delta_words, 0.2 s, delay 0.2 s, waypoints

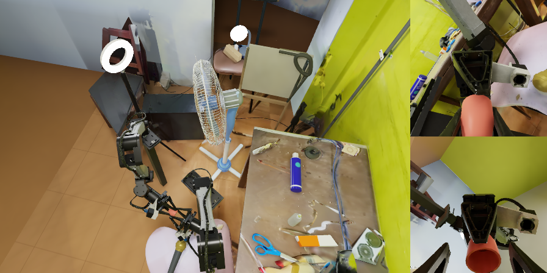R -142 1156 295, -89 -9 46, -29 -66 -69, 70. L -153 1149 304, 82 20 -54, -49 73 -47, 34. Camera 1127, 0 85 53, 100 0 0

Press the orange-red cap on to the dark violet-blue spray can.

R right 9 down 1 near 6 tipaway 0 open 1 L left 23 up 4 away 17 tipaway 1 close 34
